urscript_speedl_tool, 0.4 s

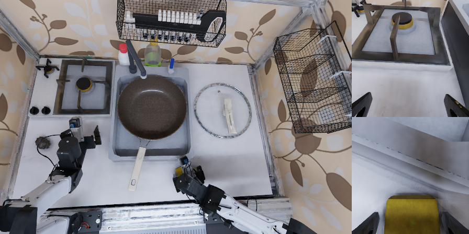R 138 843 33, -22 85 47, 91 0 42, 85. L -293 796 209, -9 53 85, 100 2 9, 95. Camera 862, 11 94 33, 99 -12 0

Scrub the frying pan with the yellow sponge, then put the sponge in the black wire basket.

speedl(in_tool([0.000, -0.001, 0.001, 0.01, 0.00, 0.00]), a=5) # right
rq_move(133) # right
speedl(in_tool([0.018, 0.015, -0.021, -0.01, -0.02, 0.01]), a=5) # left
rq_move(0) # left
